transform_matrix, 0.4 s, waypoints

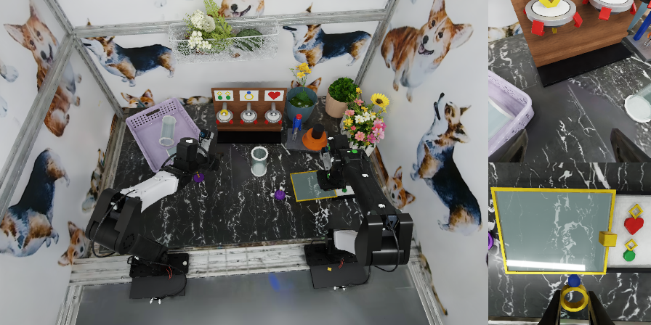R 215 -307 112, 16 2 -99, 7 -100 -1, 25. L 379 106 138, 72 -43 -54, -49 -87 5, 78. Camera -197 1 977, 52 -1 -85, -6 -100 -2
right matrix: 0.985 0.071 0.159 0.215 0.069 -0.997 0.019 -0.307 0.160 -0.008 -0.987 0.112; gripper: 0.025
left matrix: 0.496 -0.486 0.720 0.379 -0.227 -0.872 -0.433 0.106 0.838 0.052 -0.543 0.138; gripper: 0.078

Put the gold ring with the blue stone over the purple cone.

right matrix: 0.980 -0.104 0.167 0.223 -0.099 -0.994 -0.035 -0.216 0.170 0.018 -0.985 0.110; gripper: 0.013
left matrix: 0.571 -0.255 0.780 0.448 -0.019 -0.954 -0.298 0.203 0.821 0.155 -0.550 0.155; gripper: 0.074
